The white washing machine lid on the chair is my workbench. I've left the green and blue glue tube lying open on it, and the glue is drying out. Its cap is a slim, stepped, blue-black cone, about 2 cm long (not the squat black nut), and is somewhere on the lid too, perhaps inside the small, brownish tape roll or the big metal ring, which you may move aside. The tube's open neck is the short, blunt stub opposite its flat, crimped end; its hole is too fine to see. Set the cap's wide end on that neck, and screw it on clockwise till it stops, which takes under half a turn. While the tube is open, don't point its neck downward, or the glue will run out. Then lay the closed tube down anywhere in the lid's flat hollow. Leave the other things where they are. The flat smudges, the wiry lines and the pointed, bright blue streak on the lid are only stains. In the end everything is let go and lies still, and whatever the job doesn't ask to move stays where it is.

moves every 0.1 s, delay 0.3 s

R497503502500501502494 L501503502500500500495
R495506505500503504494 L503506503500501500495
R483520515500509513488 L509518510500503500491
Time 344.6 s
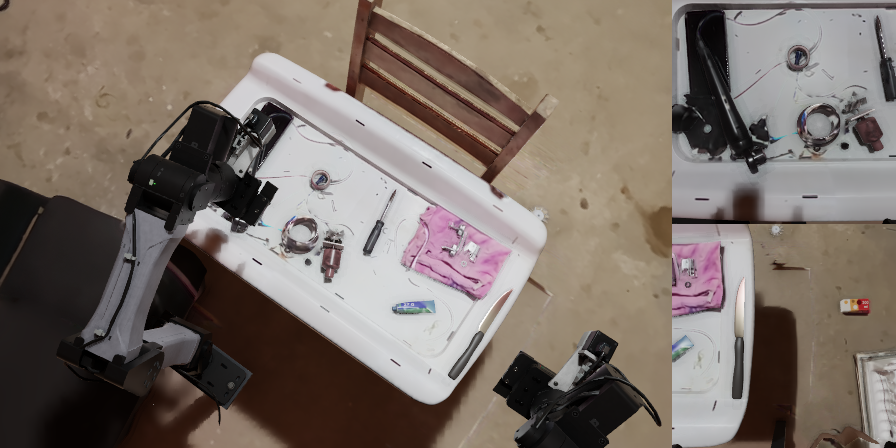C574 R577735259525587542583503444092 L463737335524589538581503442092

R473532525499515522491 L515529516501505500493
R465545534496522529487 L522541524501507499490
R462551539494528532492 L530547530503510498493
R459554540491532530489 L534550535504511497491
R458554541489534528493 L537551536505512496494
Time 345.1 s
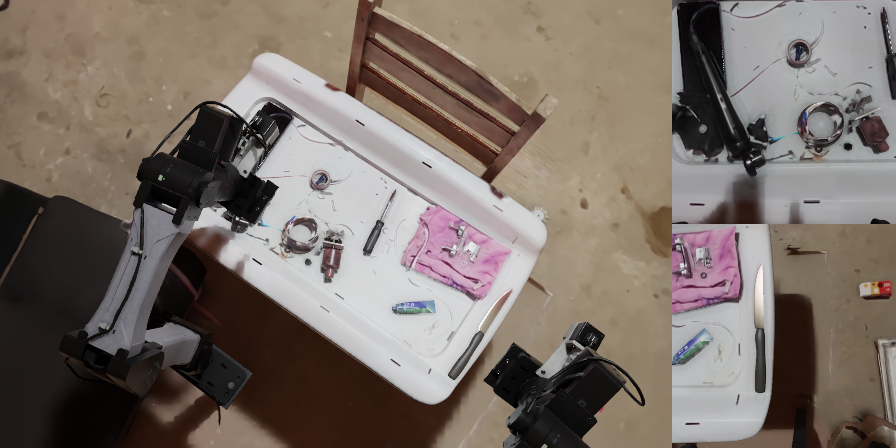C574 R571741264516591539579512439076 L464744337523591535581502441080

R459553540486535524490 L538549536506512495492
R460555540484536522493 L538549535507512494495
R460557537482535518490 L537550534506512494492
R460559535481534515493 L537552533506511494494
R461560532482530511492 L535551530506510494494
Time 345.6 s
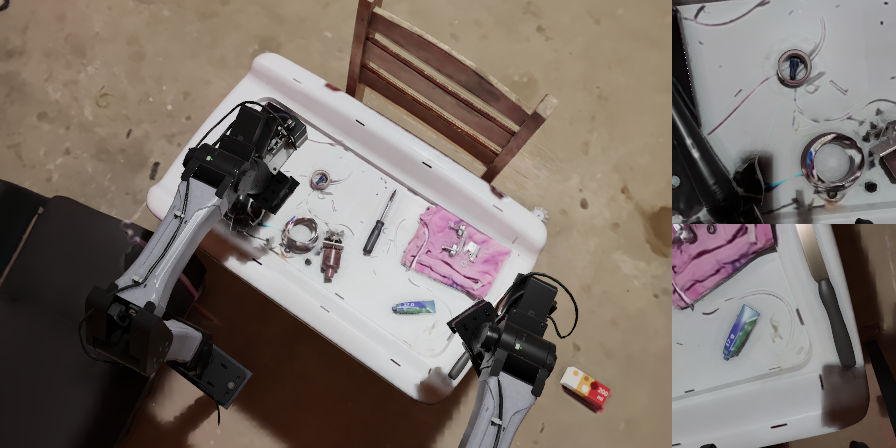C574 R554763279494598521550521416060 L472767347524592530575502434067

R464560530483528508495 L532550526506509494500
R472553524488521505500 L527541520506507494500
R478547518492516503500 L523534517505506495500
R487533511496511502500 L519522511505505495500
R491525504497507502500 L515515507504504496500
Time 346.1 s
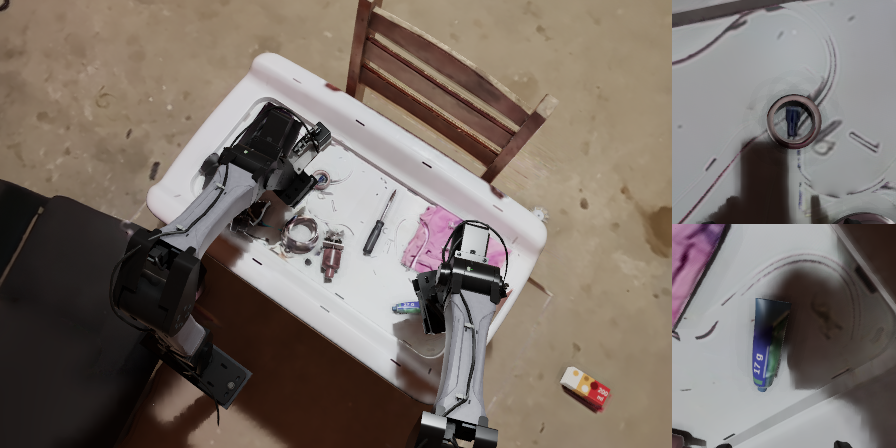C574 R539788294484599502519505402047 L481791357528591529569502427058

R494516499497505502500 L511508503502503496500
R495510496496503502500 L510505501501503497500
R494508494495502502500 L509504499500503497500
R494507492495502503500 L508504497500503498500
R494507491494502503500 L507504497499503498500
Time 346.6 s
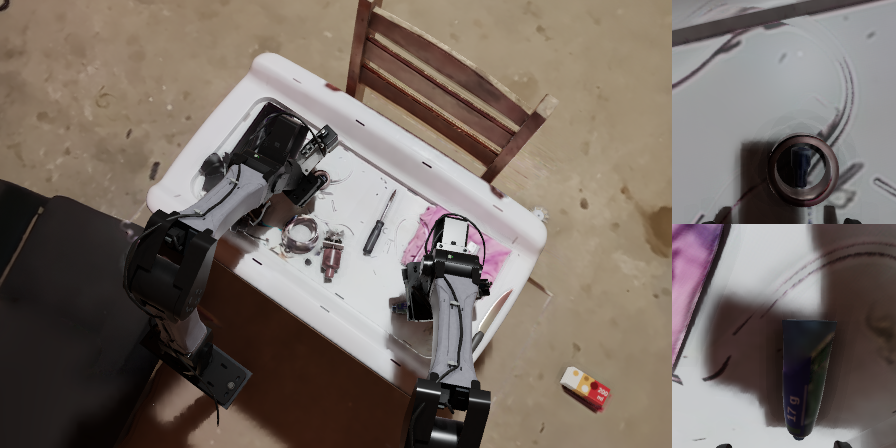C574 R536798299484599504509505401047 L484798361531589533568504426058

R494506491494502503500 L507505496499503498500
R495506491494501502500 L506505496499503499500
R495503491495500502500 L504503497
R496501492496500501500 L502501498
R498499493
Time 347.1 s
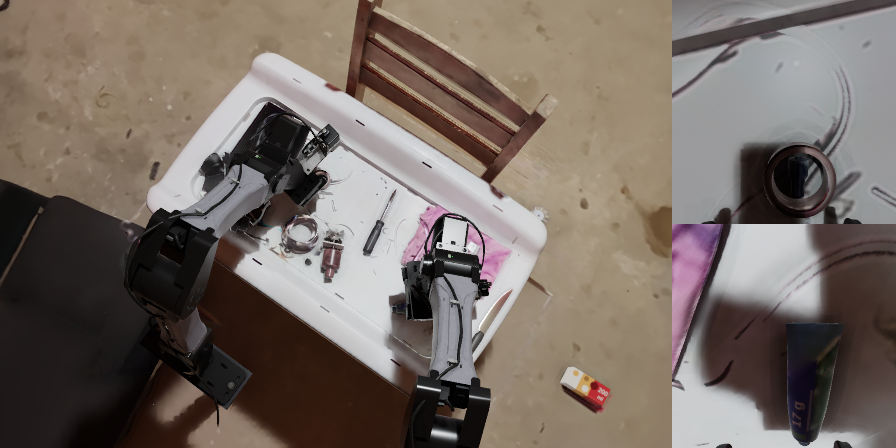C574 R535800300483599503507505400047 L485799361532589533567503426058

R499499495
R500500497
hold
hold
hold
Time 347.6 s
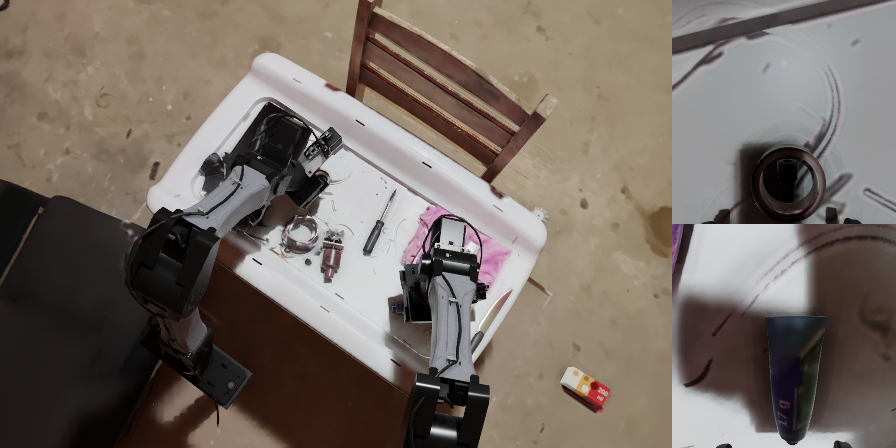C574 R534800298482598500507501400047 L486800361534589532565502424058

hold
L503502502
L507504504
L511512506500500500495
L513517508500499500495
L511515509501498499494
L507509510502498498500
L504501510503497498492
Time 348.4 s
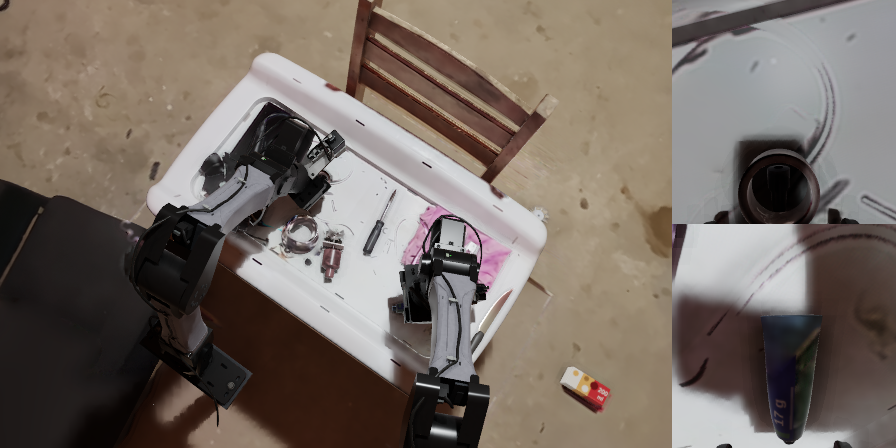C574 R534800298482598499507500400047 L488803360533590530564502423055

L502499507502497499492
L500500505501497499492
L499501503500497500492
L499501503500497500492
L499501502500497500492
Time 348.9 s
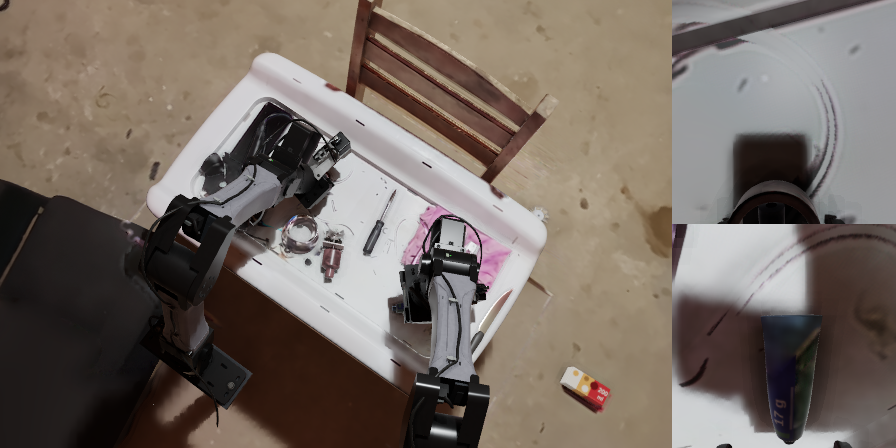C574 R534800298482598499507500400047 L490806362534589531563502423043

L499501502500497500495
L499501502500498501495
L498501501500499501506
L498501501
L499501501
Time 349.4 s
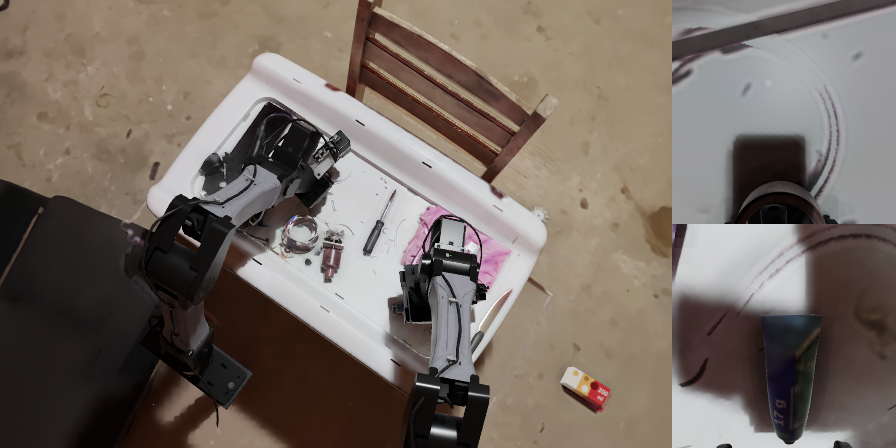C574 R534800298482598499507500400047 L490806362535588531565502424038

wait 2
L499496500
L499491500
L499484501
L498476502
L491471510
L484466518
L477475525
L472485528
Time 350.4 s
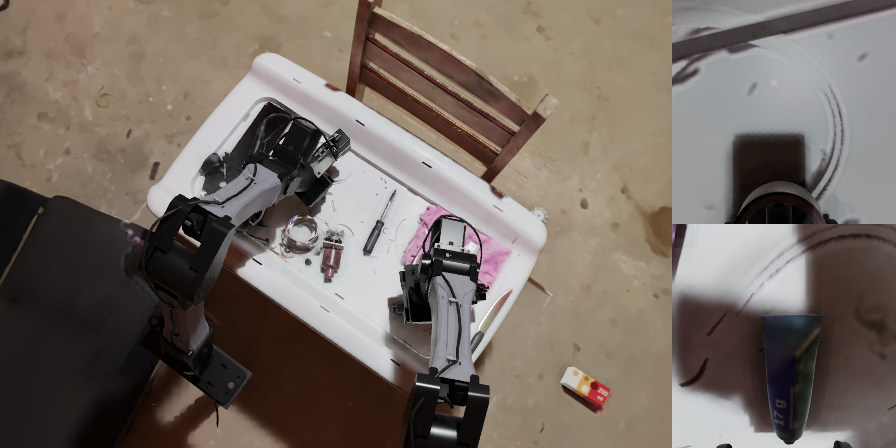C574 R534800298482598499507500400047 L490805363533589531565502424038

L478502519498503499500
L486516510497505499500
L495515502497505499500
L501508501500505497500
L503502502502504496500
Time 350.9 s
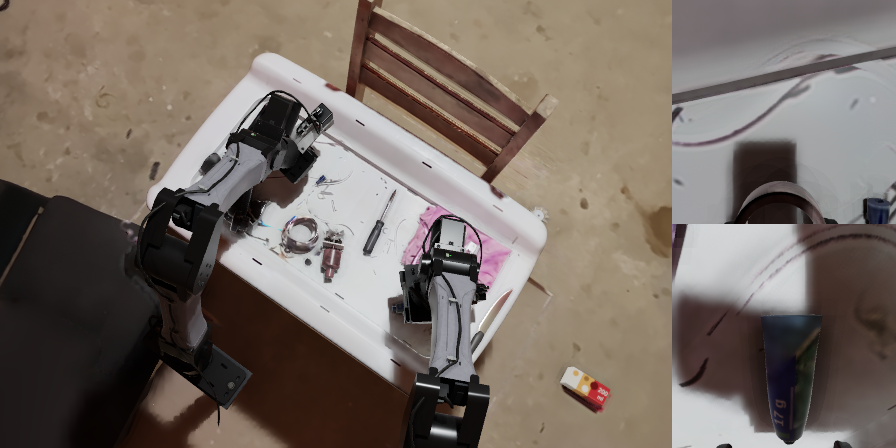C574 R534800298482598499507500400047 L481802373531589534569504427038

L503502502502504496500
L502502500501503497500
L501501500500503497500
L500501498499503497500
L500501498499503498500
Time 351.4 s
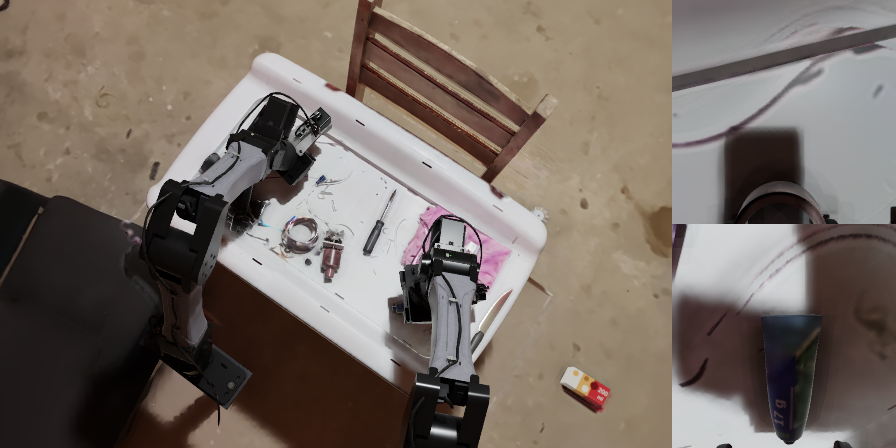C574 R534800298482598499507500400047 L481806374531589532567504426038

L500501497499503498500
L499501497499503498500
L499501497499503498500
L500501498
L500501498
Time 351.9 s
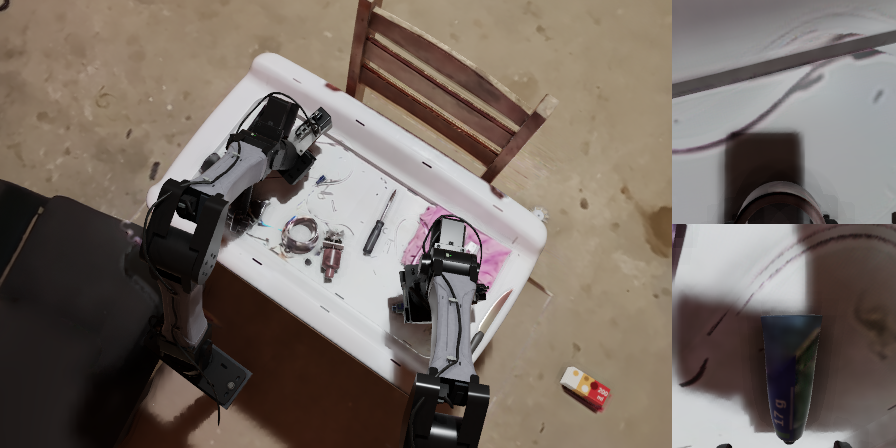C574 R534800298482598499507500400047 L481806374532589533567504425038

L500501498
hold
hold
hold
L499501498499499500514
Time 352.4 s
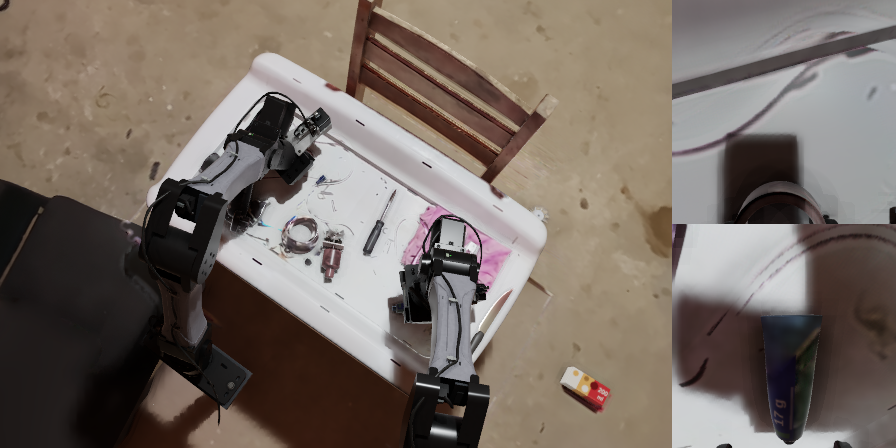C574 R534800298482598499507500400047 L481806374534589532565502424038

L499501499499499500514
L500500499500499500509
L500498501
L500498501
L500498501
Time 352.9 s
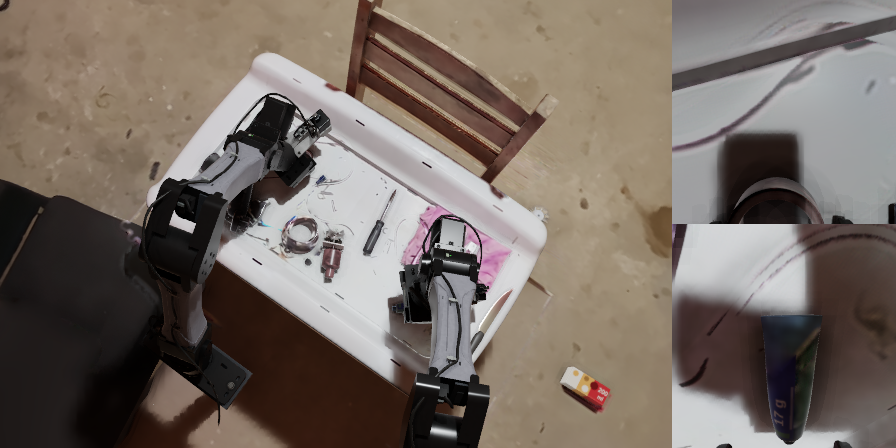C574 R534800298482598499507500400047 L481807373534589531565502424051

L500498501
L500498501
L500498501
L500498501
L500498501
L500498501
L500498501
L500498501
L500498501
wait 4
L499493501
L500488501
L501480498
L503471495
L509468482500500500495
L515469471500500500495
L519483463500501500492
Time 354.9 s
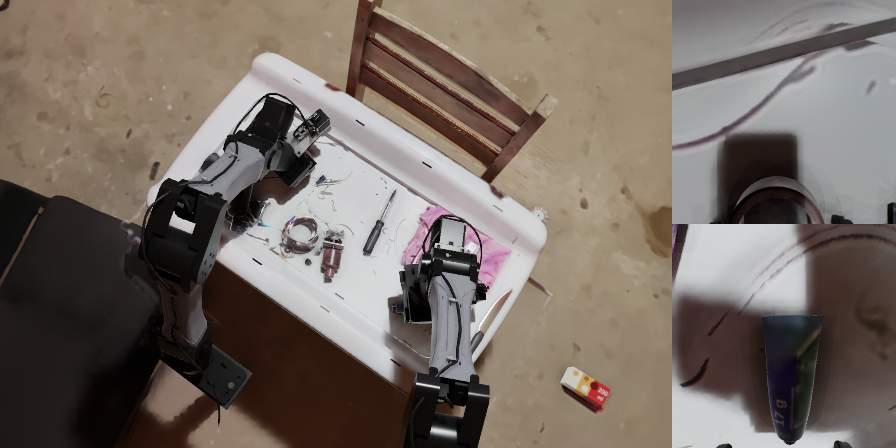C574 R534800298482598499507501400047 L481806373534589531565502424051

L517499459498500501492
L509509473497499502492
L506508489500498501492
L504500502503498499493
L504497504503499499500
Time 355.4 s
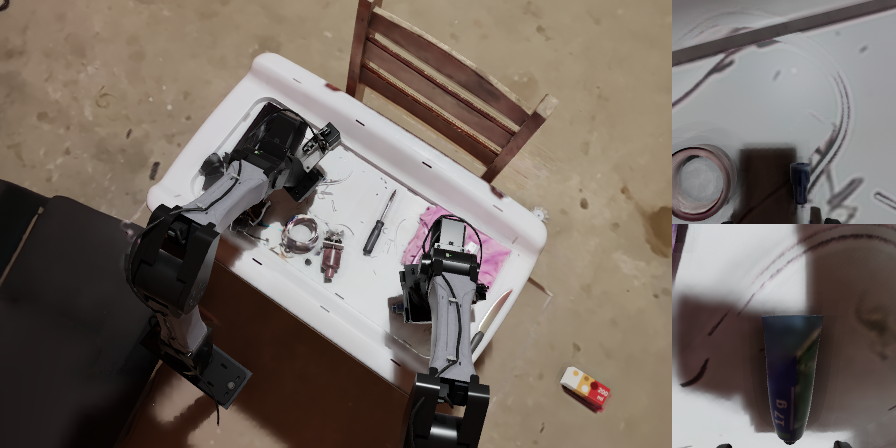C574 R534800298482598499507501400047 L486800361534589530564501423040

L505494505503500499500
L506493505503501499500
L506493505503501499500
L506493505503501499500
L506493504503501499500
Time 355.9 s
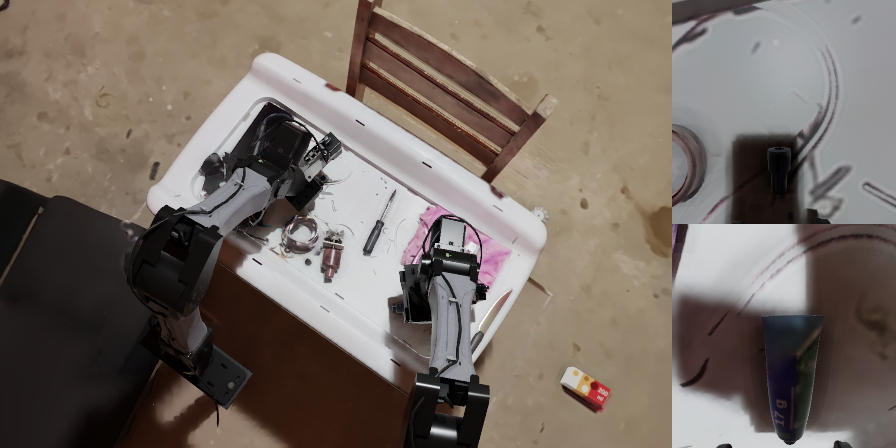C574 R534800298482598499507501400047 L486803359533590529566501425032

L504494504
L503494504
L502495504
L502495504
L502495503
L502496503
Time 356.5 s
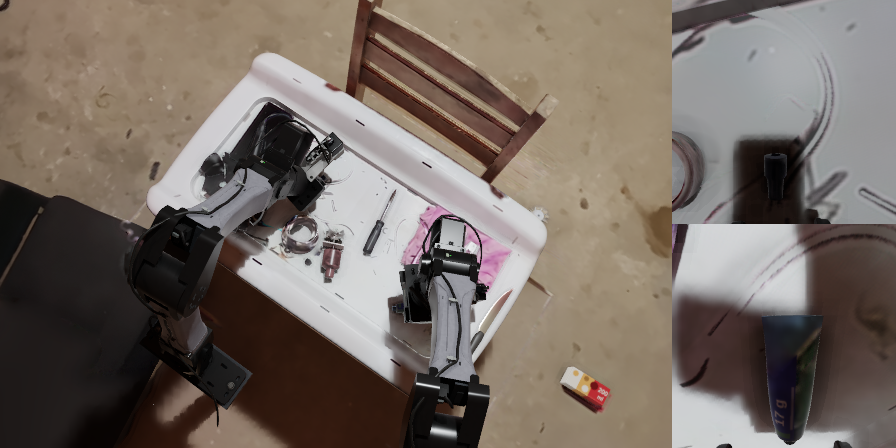C574 R534800298482598499507501400047 L487802359533589530565502424032

L501497501
L500498501
hold
hold
hold
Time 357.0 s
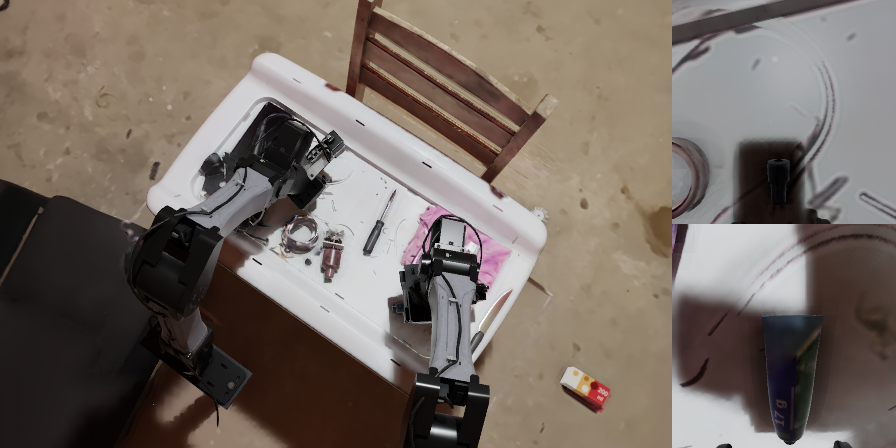C574 R534800298482598499507501400047 L487801360533589531565502424032

hold
R500502499 L501502500
R501504499 L502504501
R502507499 L503507503
R503510497 L504510504
R503512497 L505513504
R503513497 L505518503
R503512498 L504521502497500501500
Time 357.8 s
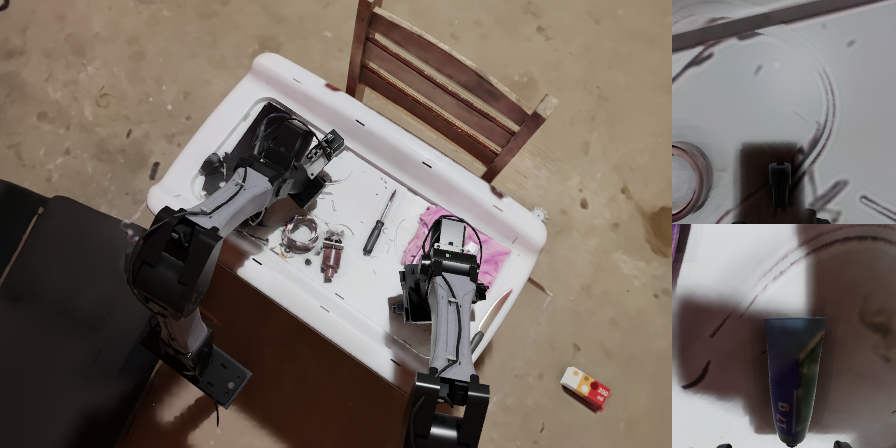C574 R534801298482598500507501400047 L488801361534588532565503424032

R504511498500500500500 L503523501497500502500
R504510498 L502521500497500502500
R503509498 L501520499497500502500
R504508498 L500519499497500502500
R504507499 L500520498497500502500
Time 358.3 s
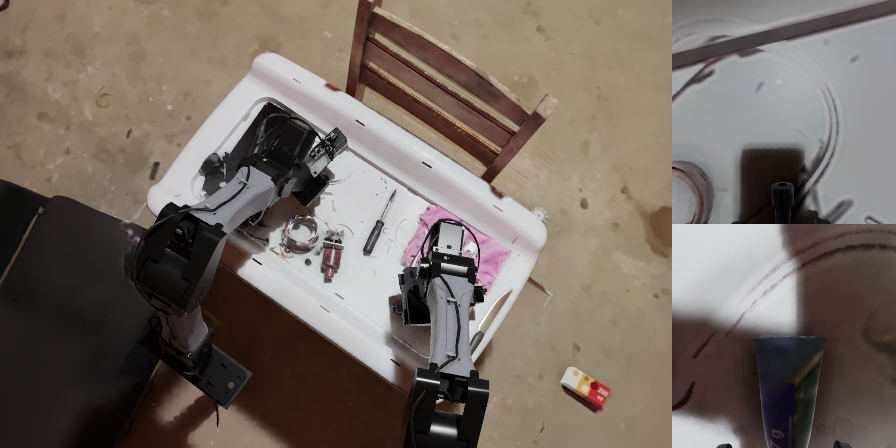C574 R534804297482598499507501400047 L489802362535587534565503424032

R504506498 L499520498496500502500
R503506498 L499520497496500502500
R503506497500500500492 L499520496496500502495
R503506497500500500492 L499520496496500502495
R503506497499500500495 L498520496496500502500
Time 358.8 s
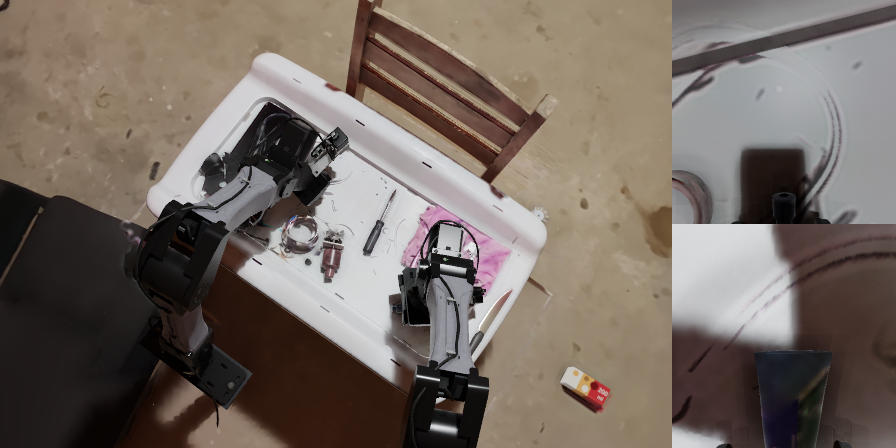C574 R534806298482598500507501400047 L490803363535587534565504424032

R504504498 L498521495496500502500
R504503499 L498521495496500502500
R504503499 L498521495496500502500
R504503499 L497521494495500502500
R504503499 L497521493495500503500
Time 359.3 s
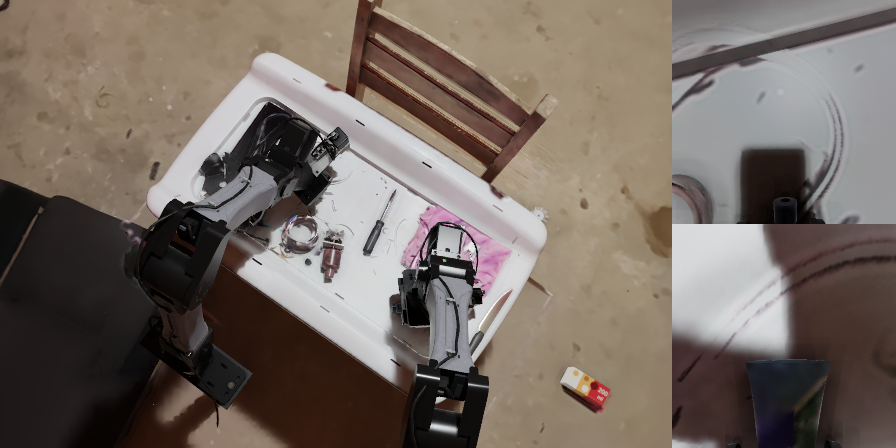C574 R534807297482598500507501400039 L490803364536587535565504424028

R503503499 L496519493495500503500
R503503499 L497512494497500502500
R503503499 L498507495
R503503499 L498505496
R503502499 L498505495
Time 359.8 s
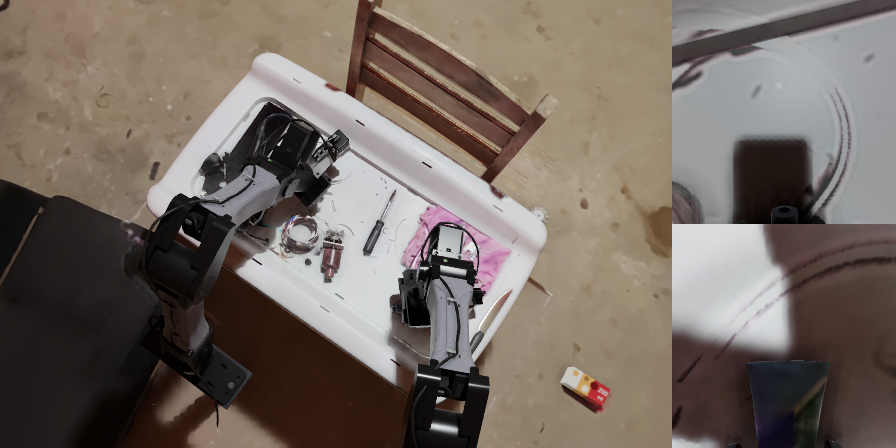C574 R534807297481598500507501400039 L490807363534588533565503424028

R503502499 L497505495
R503502499 L497505495
R503502499 L497505495
R503502499 L497504495
R503502499 L497504495
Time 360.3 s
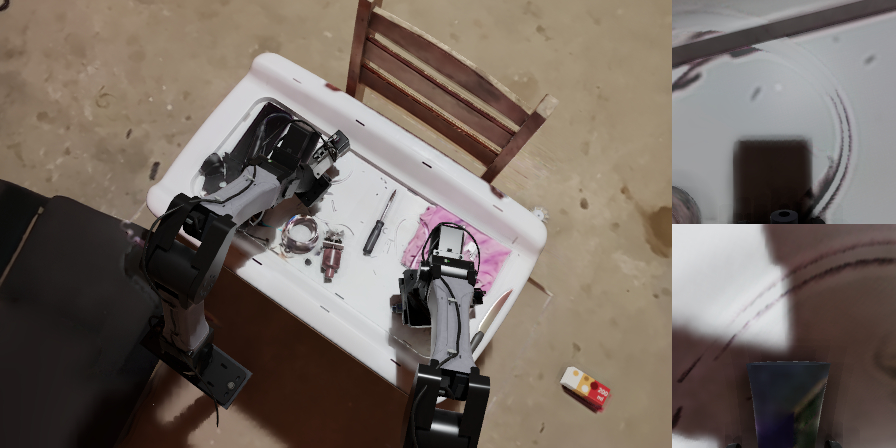C574 R534807297481598500507501400039 L490807364535588533565503424028

R503502499 L497504495
R503502499 L497504495
R503502499 L497504495
R503502499 L495503493
R503501499 L494501492
R503501499500500499494 L494501492497499501493
R503501499500501499494 L494501492497499501493
R502502500 L494501492497499502500
R502501501 L494501492496500501500
R502501501 L494501492496500502500
R502501501 L494501492496500502500
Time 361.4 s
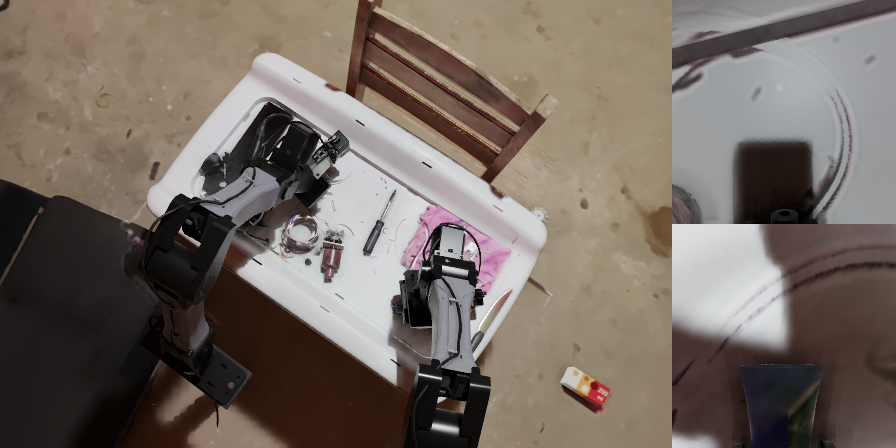C574 R534807297480598499507501400034 L490807363535587534565504424021

R501501501500500499492 L495501493497500501492
R501501500500500499492 L495501493497500501492
R501501501500500499484 L496501494497500501488
R501501502501500499484 L497501496497500501490
R500500503501500499487 L498501497498500500491
R500500503501500499487 L499501497498500500495
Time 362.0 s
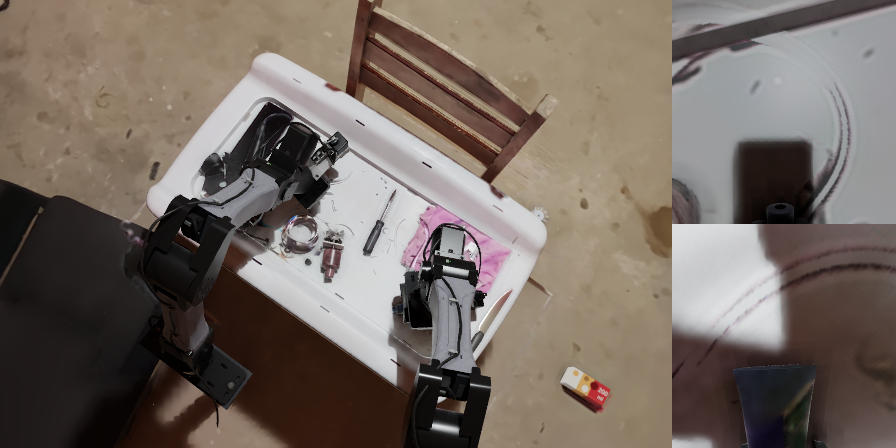C574 R534807296481598498507499400024 L489807363535587534565504424013

R500500503501500499492 L499501497498500500495
R500500503501500499492 L500501498498500500495
R500494503501500499492 L500493497
R500488503 L500486496
R500473504506502501490 L504467489499500499490
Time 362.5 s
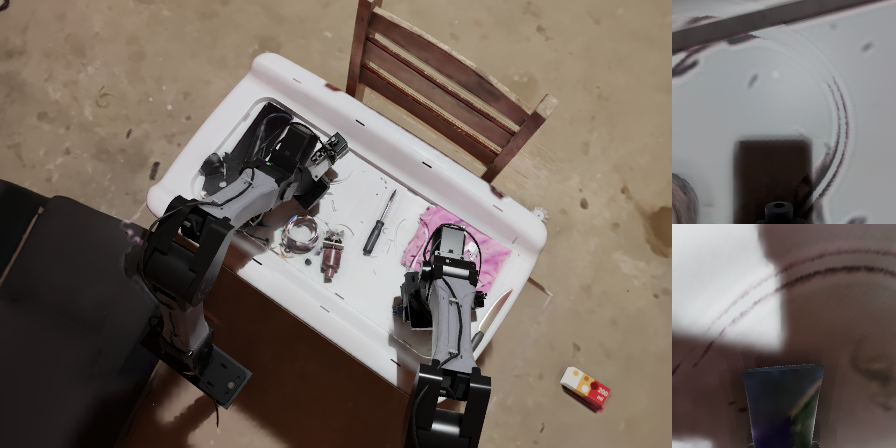C574 R535807296481598498507499400021 L489807362534588533565503424012

R501457506510504502490 L509448485501499497490
R501447507519508505490 L518432479502493483490
R498438508528511509490 L530421477504487469490
R492439508534512513490 L533427475500483458490
R488444513536512516490 L534440473495483454490
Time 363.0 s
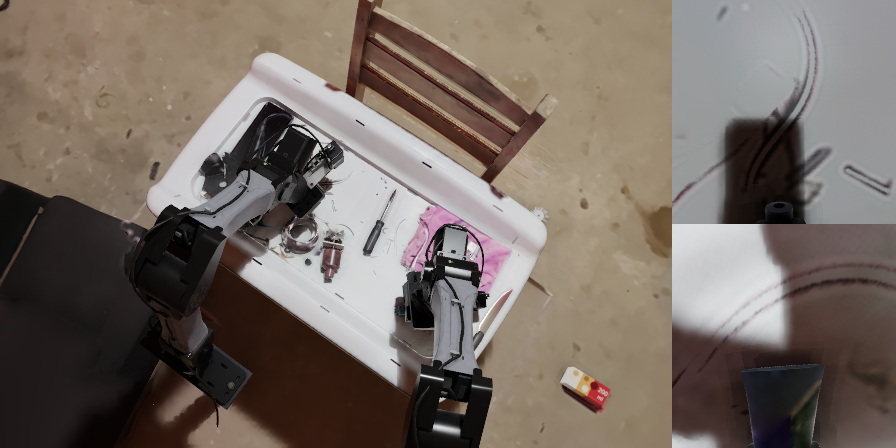C574 R536806296481598500505501400021 L486803353530592524566498425012

R486450517538510517490 L538447478491485451490
R486450520540508518490 L542444483490488449490
R487448521542505517490 L544438486488492448490
R488443524545503517490 L544434486487495447490
R488441525547500515490 L543433484485500450490
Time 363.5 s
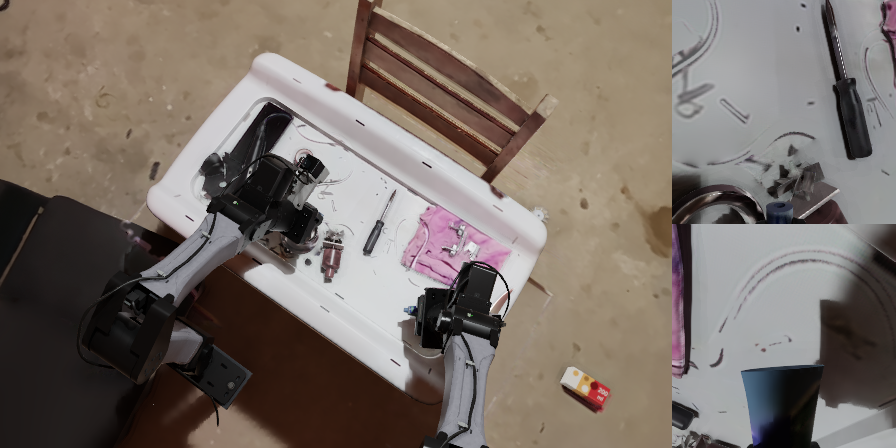C574 R538795293476591533488531406021 L490789334557580520574461444011

R488439524548497514490 L540433481483504452490
R488436524549494512490 L539431478481509455490
R489432523551491510490 L537431473481514457490
R489427521553487507490 L536432467480520462490
R489423518554484504490 L534436464479524466490
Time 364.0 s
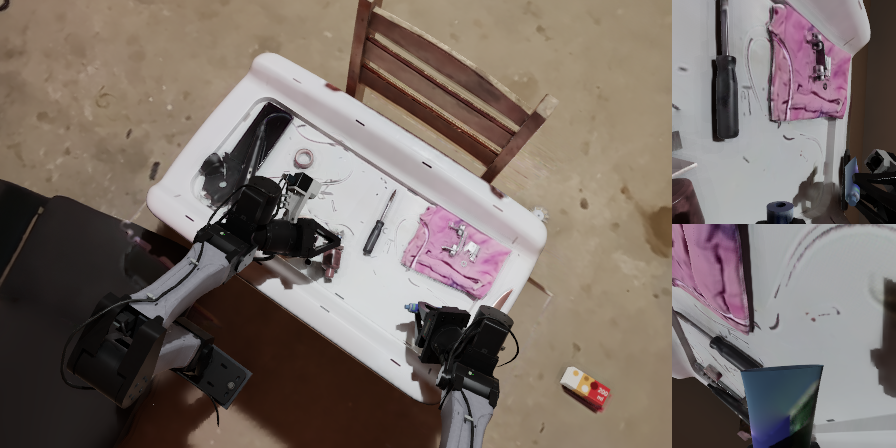C574 R538791295469567568472561426021 L500782321586551505551417477011

R489422515554480499490 L533439458480527472490
R488426511552477496490 L531440454481530475490
R486428505546476492490 L531443451486529479490
R485428500542476488490 L531446450490526482490
R483433496533480488490 L527450459498519483490
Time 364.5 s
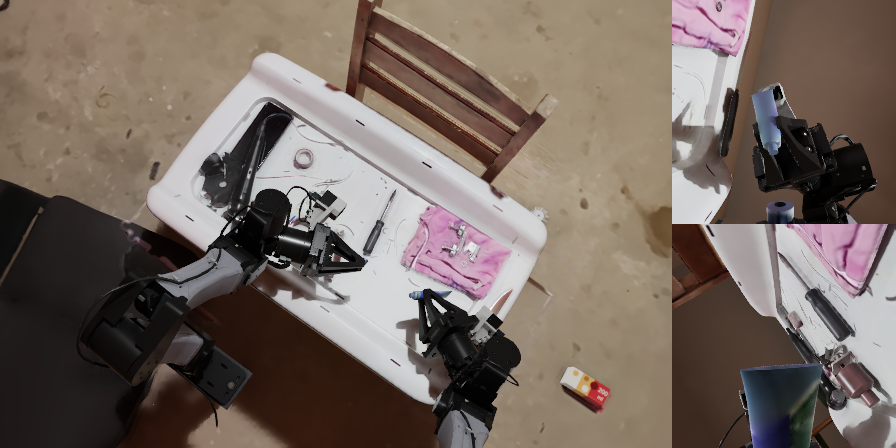C574 R539781300461526588467586461021 L511771307595519474523403512011

R484442495525483490490 L522452474506510483490
R486453496517487492490 L514456493511503482490
R488463497513489493490 L510463500512500483490
R489470497510491494490 L508465504512498483490
R490471497509492495490 L508466504513498483490
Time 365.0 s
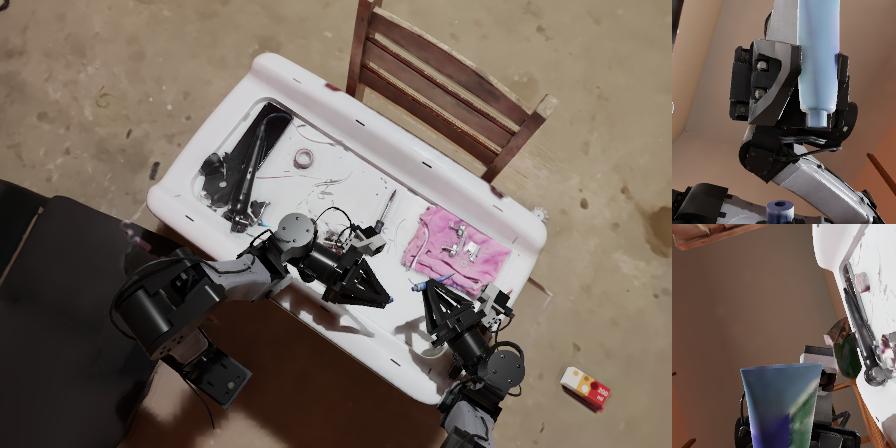C574 R538769302449499586475596486021 L520765291585506448525408530011

R491472498509492495490 L508466504513498482490
R491472498509492495490 L508466504513498482490
R491474497509493495490 L506469503513499483490
R492481496506495496490 L504475503511498486490
R494489497504497498490 L502482502508499489490
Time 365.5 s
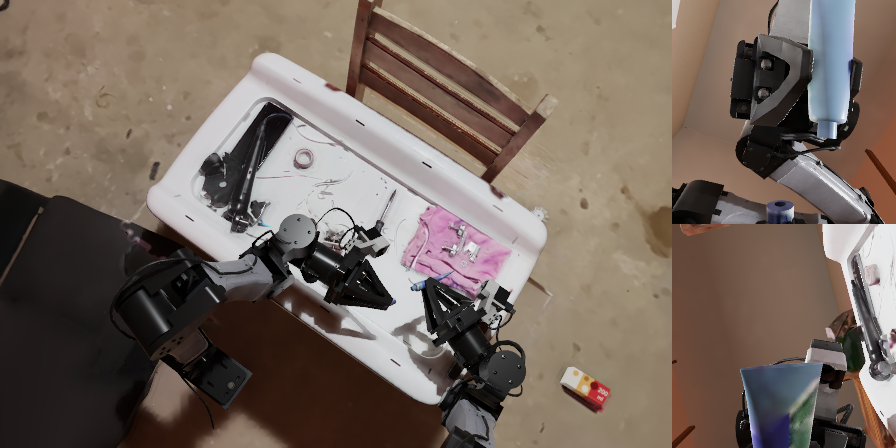C574 R537766302447497584477597489021 L520763291585505447524407529011

R497496499 L501487500507499492490
L500489500506500493490
R501502501 L500493500504500495490
R501503502 L499494500503500496490
R501503502 L499497500502500498490
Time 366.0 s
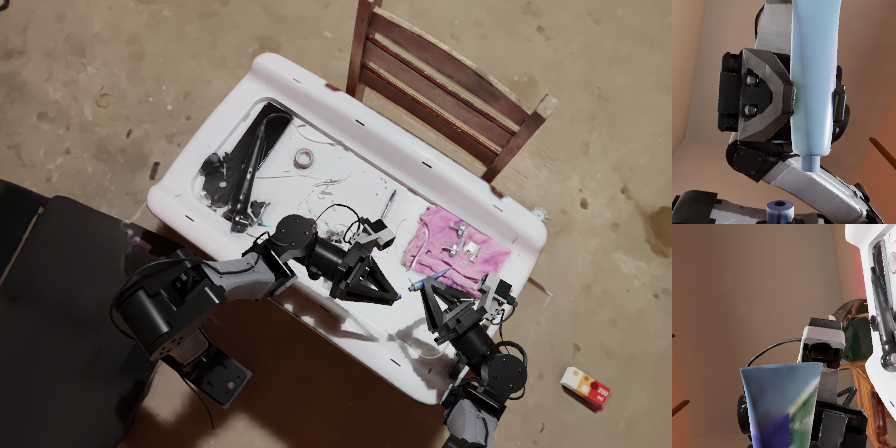C574 R536760301442493581481598495021 L522758292586501448515404523011

R501503502
R501503501
R501503501
R501503501
R501503501
